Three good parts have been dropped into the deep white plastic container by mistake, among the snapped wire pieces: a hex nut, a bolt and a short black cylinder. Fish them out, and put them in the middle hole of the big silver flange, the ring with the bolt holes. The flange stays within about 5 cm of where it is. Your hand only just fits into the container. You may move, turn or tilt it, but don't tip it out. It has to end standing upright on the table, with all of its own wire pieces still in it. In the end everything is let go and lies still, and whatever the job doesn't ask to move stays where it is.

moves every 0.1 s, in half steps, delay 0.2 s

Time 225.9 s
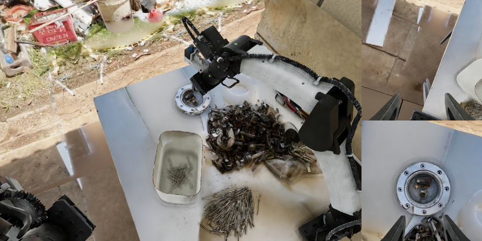C558 R515650374472590534574498567049 L447603261465588533568500573060

R496474507506502506500
R496476507505502506500
R496482507505502506500
R496484507505502506500
R496484507505502506500
R496482507505502506500
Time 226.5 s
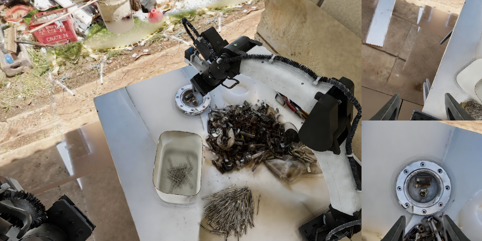C558 R516651373473590533574498567049 L447603261465588533568500573060

R495478509505502506500
R495478509505502506500
R495478509505502506500
R493478508505502506500
R495478509505502506500
R495478509505502506500
R495478509505502506500
R495478509505502506500
R493478508505502506500
R495478509505500506500
R496480507505500506500
R496482507505500506500
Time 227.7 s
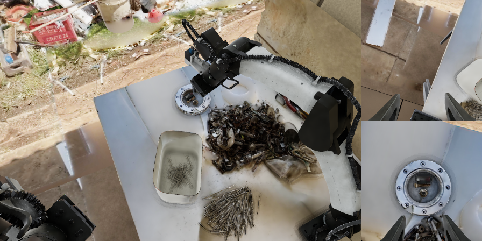C558 R516652373473590533574498567049 L447603261465588533568500573060

R496482507505502506500
R496482505
R496484505
R499484504
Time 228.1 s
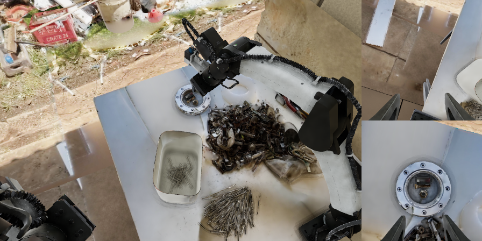C558 R515651374472590533574498567049 L447603261465588533568500573060

R499484504
R499484504
R499484504
R499484504
R499484504
R499484504
R499484504
R499484504
R499486502
R499486502
R499486502
R499486502
R500486500
R500486500
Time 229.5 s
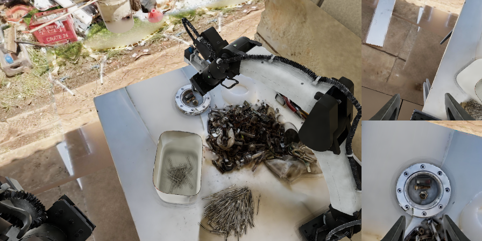C558 R515651374472590534574498567049 L447603261465588533568500573060

R500486500
R502486501
R499486502
R500486500
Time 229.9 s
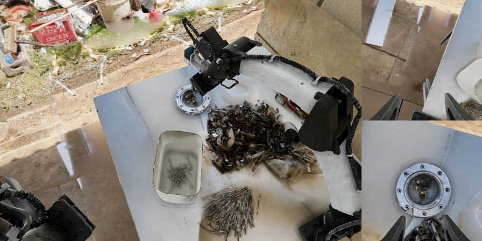C558 R515651374472590534574498567049 L447603261465588533568500573060

R500486500
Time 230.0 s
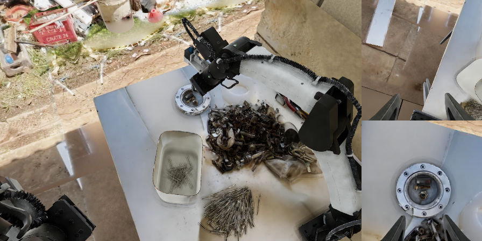C558 R515651374472590534574498567049 L447603261465588533568500573060

done
